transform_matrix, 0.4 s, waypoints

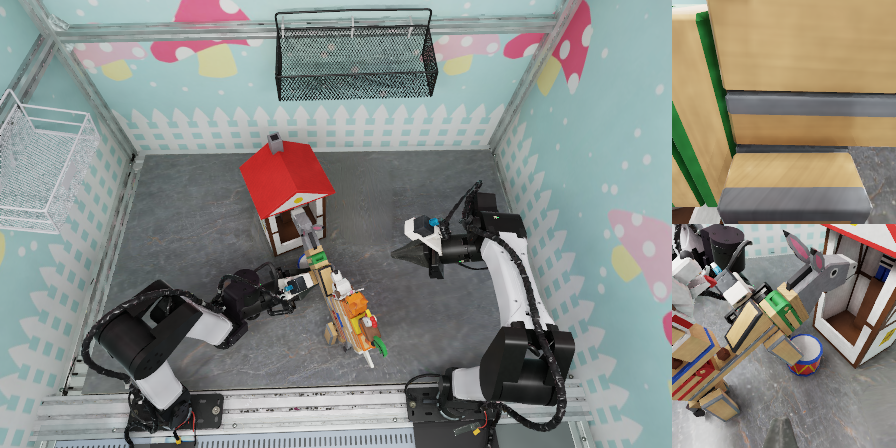R 263 -180 237, 12 91 -40, 99 -14 -1, 0. L 276 1 99, 46 -87 -19, -84 -35 -41, 30. Camera -105 -27 986, 51 -3 -86, -3 -100 2
right matrix: 0.062 0.991 0.122 0.263 0.399 -0.136 0.907 -0.180 0.915 -0.008 -0.404 0.237; gripper: 0.000
left matrix: -0.290 -0.839 0.461 0.276 -0.354 -0.353 -0.866 0.001 0.889 -0.415 -0.194 0.099; gripper: 0.030

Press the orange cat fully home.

right matrix: 0.060 0.991 0.121 0.263 0.399 -0.135 0.907 -0.180 0.915 -0.006 -0.404 0.238
left matrix: -0.292 -0.847 0.444 0.307 -0.316 -0.353 -0.881 0.009 0.903 -0.398 -0.164 0.106; gripper: 0.000
